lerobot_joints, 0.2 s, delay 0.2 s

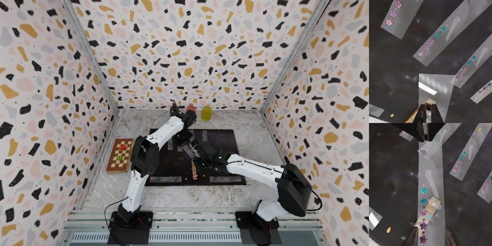R joints 50 90 59 -25 8 12, 270 -20 104, 46 33 -82, 58 -82 0, 31. L joints -33 127 116 -77 0 -74, 367 58 105, 4 -3 -100, 64 -77 5, 6. Camera -122 60 878, 65 -1 -76, 0 -100 1
{"right_j1.pos": 49.9, "right_j2.pos": 89.8, "right_j3.pos": 58.5, "right_j4.pos": -25.4, "right_j5.pos": 8.0, "right_j6.pos": 12.2, "right_grip.pos": 33, "left_j1.pos": -33.2, "left_j2.pos": 127.2, "left_j3.pos": 116.4, "left_j4.pos": -76.8, "left_j5.pos": -0.1, "left_j6.pos": -73.5, "left_grip.pos": 7}

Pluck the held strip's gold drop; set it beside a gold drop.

{"right_j1.pos": 24.2, "right_j2.pos": 78.2, "right_j3.pos": 46.6, "right_j4.pos": -30.8, "right_j5.pos": -20.5, "right_j6.pos": -33.8, "right_grip.pos": 21, "left_j1.pos": -36.8, "left_j2.pos": 118.9, "left_j3.pos": 105.9, "left_j4.pos": -73.5, "left_j5.pos": 0.6, "left_j6.pos": -66.8, "left_grip.pos": 1}
